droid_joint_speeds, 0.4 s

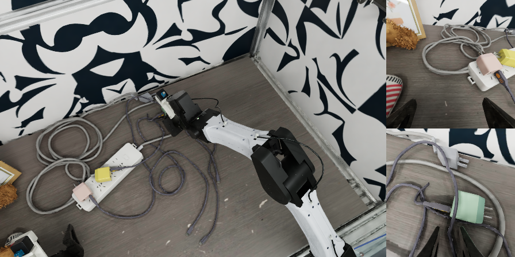R joints 17 140 107 -13 0 0, 605 -128 22, 66 19 -72, 29 -96 1, 28. L joints 4 91 21 45 9 -3, 386 307 64, 90 -9 -42, -6 -99 10, 95. Camera 164 -9 776, 43 -20 -88, -45 -89 -1

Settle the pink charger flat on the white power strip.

[-0.01, 0.00, 0.00, 0.00, 0.00, 0.00, 0.74, 0.00, 0.00, 0.00, 0.00, 0.00, 0.00, 0.00]
